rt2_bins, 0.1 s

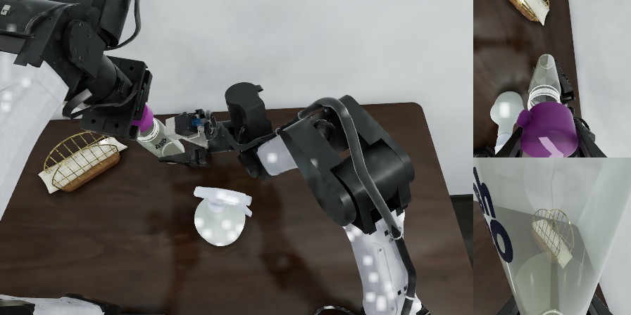R 333 155 81, -6 99 -15, 97 9 23, 52. L 299 159 243, 27 -7 -96, 94 -18 28, 48. Camera 3 1 720, 43 2 -90, 1 -100 -1

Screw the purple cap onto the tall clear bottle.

0 128 128 128 128 128 128 141 129 128 125 128 128 128 150
